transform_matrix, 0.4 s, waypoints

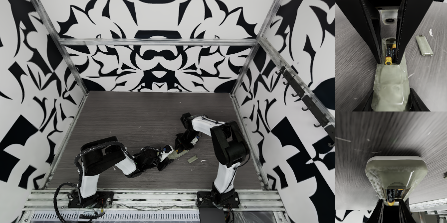R 247 -120 37, -24 41 -88, -87 -50 1, 21. L 217 -74 12, 43 -77 -48, -88 -48 0, 50. Camera -135 -49 871, 62 -1 -78, 0 -100 1
right matrix: 0.434 -0.868 -0.242 0.247 -0.763 -0.497 0.413 -0.120 -0.479 0.005 -0.878 0.037; gripper: 0.021
left matrix: 0.228 -0.876 0.426 0.217 -0.422 -0.483 -0.768 -0.074 0.878 -0.005 -0.479 0.012; gripper: 0.050

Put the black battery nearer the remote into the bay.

right matrix: 0.438 -0.868 -0.235 0.247 -0.767 -0.497 0.407 -0.118 -0.470 0.002 -0.883 0.048; gripper: 0.019
left gripper: 0.038
